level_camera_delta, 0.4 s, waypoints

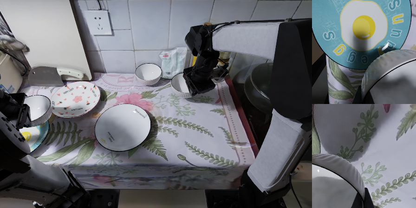R 134 465 437, -6 99 13, 41 15 -90, 5. L -389 433 284, -6 99 15, -14 -16 98, 5. Camera 544, -1 77 64, 100 1 0

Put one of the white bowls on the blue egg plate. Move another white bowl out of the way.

R501516507501499501495 L464509472502507495495
